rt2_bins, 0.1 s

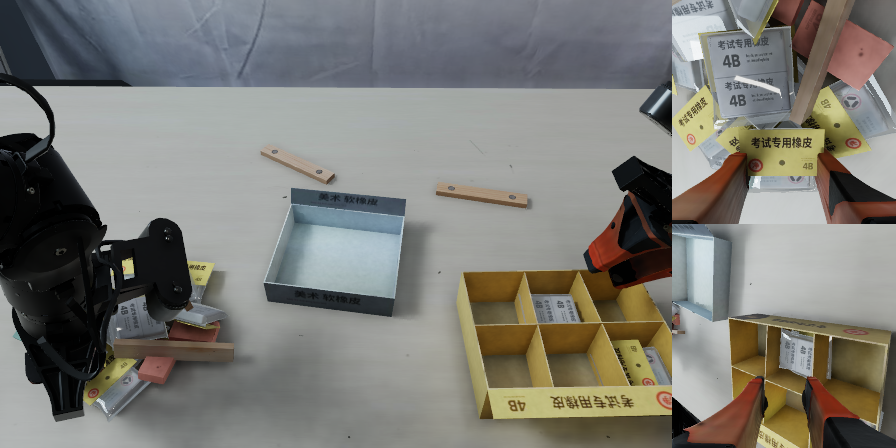R 325 -240 97, 4 58 -81, 1 -81 -58, 29. L 279 232 38, 21 29 -93, -91 -29 -29, 45. Camera -11 -12 476, 71 2 -71, 2 -100 -1

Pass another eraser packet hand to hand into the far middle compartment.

0 127 133 129 129 127 128 154 129 126 134 123 127 139 255
